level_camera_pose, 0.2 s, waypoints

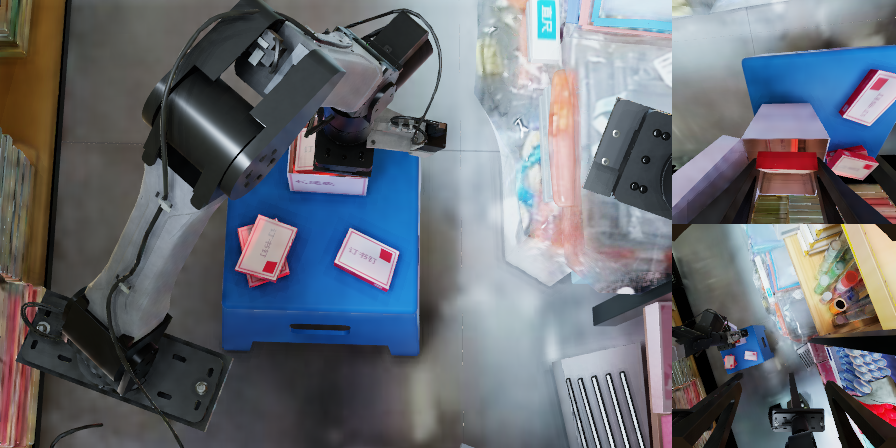R 263 676 209, 16 89 43, 94 0 -35, 92. L 16 1096 360, -3 100 3, -9 3 -100, 57. Camera 1459, 1 97 23, 100 -1 0
R566669302516589543594500465092 L504774340497600503491503400057

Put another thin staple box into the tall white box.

L504777340498600502492501400043
